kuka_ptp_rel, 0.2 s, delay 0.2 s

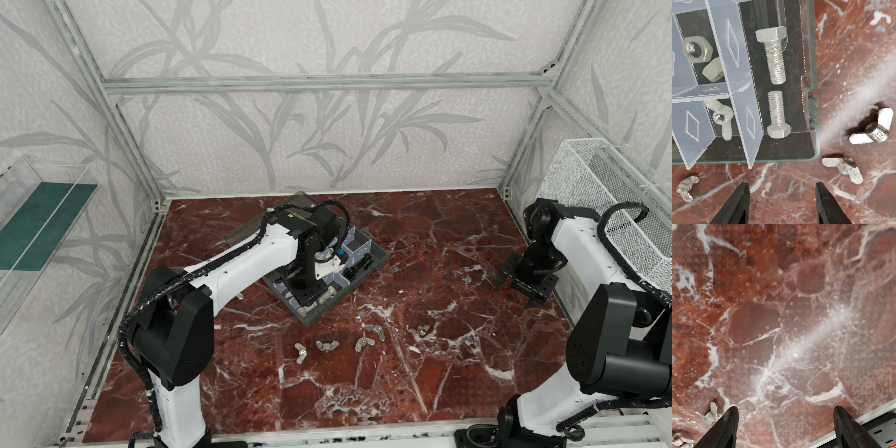R joints -15 91 75 -74 0 30, 266 -373 123, -1 2 -100, -70 -72 0, 59. L joints -38 107 90 -69 -3 19, 299 91 109, 9 1 -100, -82 -57 -8, 39. Camera -120 36 816, 67 -3 -74, -5 -100 0

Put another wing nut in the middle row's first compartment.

R: GRIP(59.9)
L: PTP_REL {A1 -3.28, A2 -0.39, A3 -2.03, A4 2.78, A5 0.38, A6 -2.09}
L: GRIP(57.1)
